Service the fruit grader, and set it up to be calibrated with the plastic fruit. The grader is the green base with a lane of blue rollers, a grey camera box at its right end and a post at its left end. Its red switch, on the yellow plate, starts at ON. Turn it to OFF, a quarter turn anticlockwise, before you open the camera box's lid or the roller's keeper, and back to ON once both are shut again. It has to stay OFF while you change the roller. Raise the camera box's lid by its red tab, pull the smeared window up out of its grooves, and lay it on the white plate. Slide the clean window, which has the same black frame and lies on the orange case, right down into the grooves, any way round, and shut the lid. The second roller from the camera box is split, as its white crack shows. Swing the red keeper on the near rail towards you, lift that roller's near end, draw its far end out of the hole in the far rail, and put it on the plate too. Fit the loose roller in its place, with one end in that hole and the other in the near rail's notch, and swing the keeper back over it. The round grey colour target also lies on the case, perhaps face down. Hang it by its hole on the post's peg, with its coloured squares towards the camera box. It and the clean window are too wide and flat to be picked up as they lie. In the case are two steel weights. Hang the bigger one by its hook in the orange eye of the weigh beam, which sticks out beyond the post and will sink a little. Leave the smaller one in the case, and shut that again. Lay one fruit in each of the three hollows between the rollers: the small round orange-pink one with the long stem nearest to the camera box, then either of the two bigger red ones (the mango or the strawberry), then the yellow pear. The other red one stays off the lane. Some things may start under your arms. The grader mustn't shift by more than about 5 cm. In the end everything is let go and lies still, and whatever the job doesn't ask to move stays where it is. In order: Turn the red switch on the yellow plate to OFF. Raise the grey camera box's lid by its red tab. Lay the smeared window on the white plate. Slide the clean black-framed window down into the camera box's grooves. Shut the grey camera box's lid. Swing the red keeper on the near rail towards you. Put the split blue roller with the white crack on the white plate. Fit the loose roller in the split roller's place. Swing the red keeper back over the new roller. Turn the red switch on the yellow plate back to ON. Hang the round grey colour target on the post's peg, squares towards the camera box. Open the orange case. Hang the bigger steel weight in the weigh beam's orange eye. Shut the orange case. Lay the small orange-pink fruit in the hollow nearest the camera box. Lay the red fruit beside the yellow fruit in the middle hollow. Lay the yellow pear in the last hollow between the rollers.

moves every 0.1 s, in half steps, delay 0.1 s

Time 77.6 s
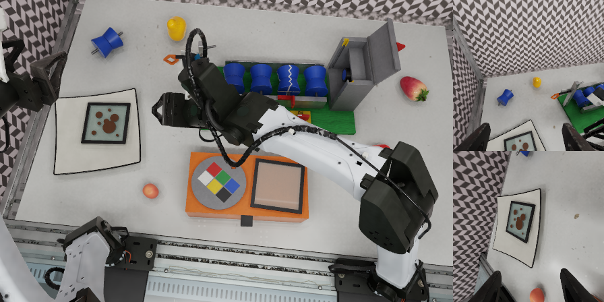C570 R469662331432566532573562527065 L427610332529533590595499470070

R599520427527430460512
R600520425528428458500
R600518425528426458500
R604520424527426457500
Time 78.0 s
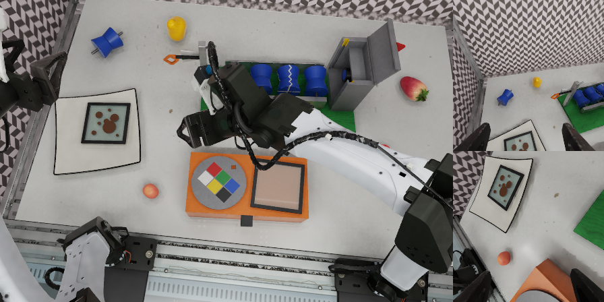C570 R484663322437575521571544555082 L427610332529533590595499470070

R607524423524426457500
R608528422524426457500
R610528423523426456500
R610528423523426456500
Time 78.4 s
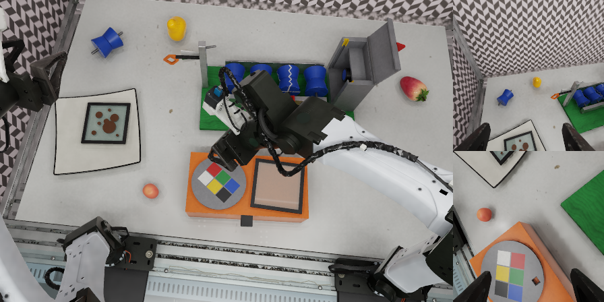C570 R499664312447584513555523581082 L427610332529533590595499470070

R607526426523430456500
R607528426523432456500
R592526437517444462500
R577524445513452467500
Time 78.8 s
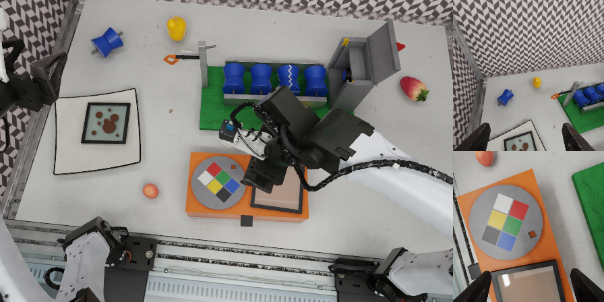C570 R514666302458590509529504595082 L427610332529533590595499470070

R553520464507468474500
R534520474502480480500
R520518480498488485500
R516516482495492488500
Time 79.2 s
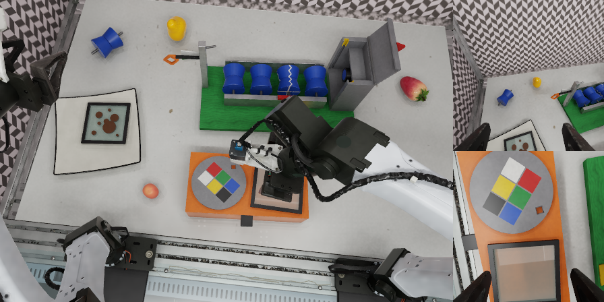C570 R520666298464593509516497599082 L427610332529533590595499470070

R514516483494492489500
R514516483495494490500
R510514485495494490500
R508512488495496493500
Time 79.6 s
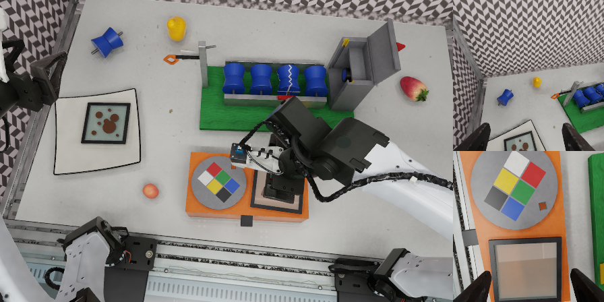C570 R521667297466594508514497599082 L427610332529533590595499470070

R505508494
R501506498
R499506502
R499504502
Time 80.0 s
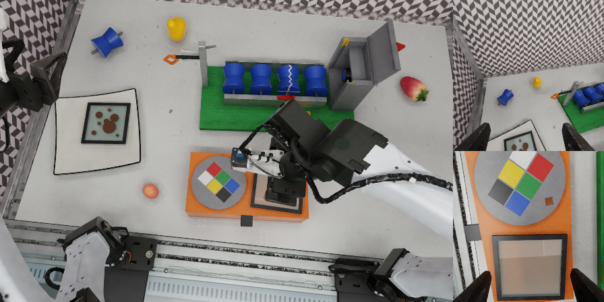C570 R522668296468595506512498599082 L427610332529533590595499470070

R499504502
hold
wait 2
R479514506500502494500
R461528508499504489500
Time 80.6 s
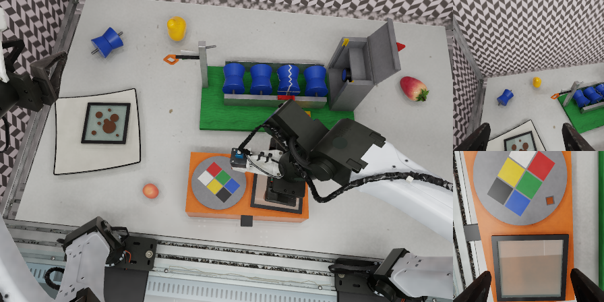C570 R522669296469595505512498599082 L427610332529533590595499470070

R441538512498502487500
R433536516501502490500
R450528518504504495500
R466526515506506500500
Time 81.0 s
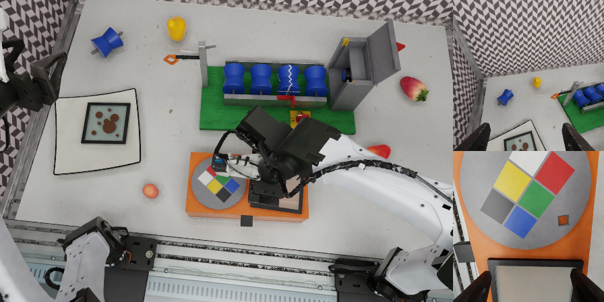C570 R515677295478598501509501600082 L427610332529533590595499470070

R481518513506506502500
R487514512505506504500
R493518508
R497522503
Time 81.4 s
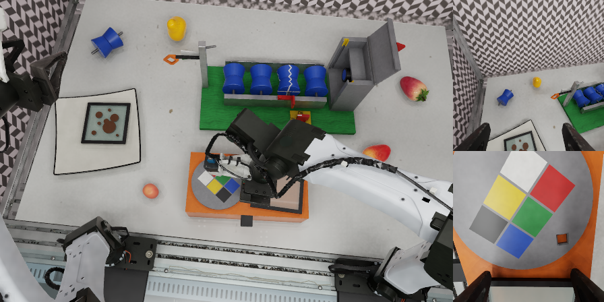C570 R513680297478598502510500599082 L427610332529533590595499470070

R497516503
R497514503
R499514502
R499514502
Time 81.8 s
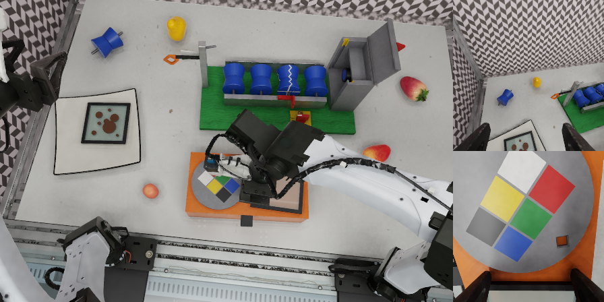C570 R512681297478597503510499599082 L427610332529533590595499470070

R500514500
R500514500
R510514498498496499500
R520514496500490497500
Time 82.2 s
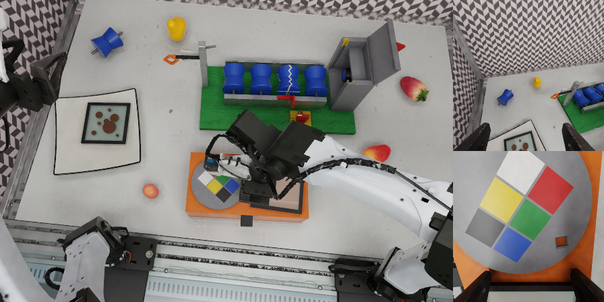C570 R512681297477597503511499599082 L427610332529533590595499470070

R526514491500482497500
R532516485498474496500
R540516479498468493500
R548516476498464490500
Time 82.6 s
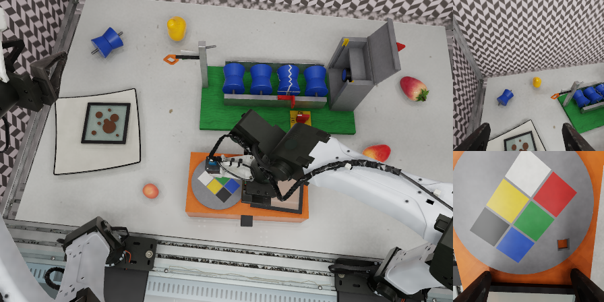C570 R512681297472596503504498600082 L427610332529533590595499470070

R556516472496464486500
R562518469496464483500
R566518467497464482500
R569518467496464480500
